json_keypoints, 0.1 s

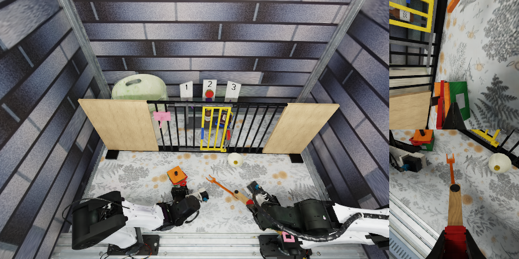R 98 -145 187, 53 37 -76, 61 -79 3, 23. L 224 108 57, 89 -11 -45, -46 -21 -86, 0. Camera -128 70 886, 64 -1 -77, 0 -100 1
{"right": {"points": [35.0, -189.8, 278.3, 85.4, -128.2, 185.9, 111.5, -162.4, 187.3]}, "left": {"points": [118.2, 121.7, 110.7, 219.8, 106.2, 48.0, 229.0, 110.4, 65.2]}}

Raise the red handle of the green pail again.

{"right": {"points": [35.0, -189.7, 278.3, 92.3, -137.3, 186.3, 104.5, -153.2, 187.0]}, "left": {"points": [127.8, 133.3, 129.2, 217.0, 91.9, 59.7, 229.1, 98.2, 74.3]}}
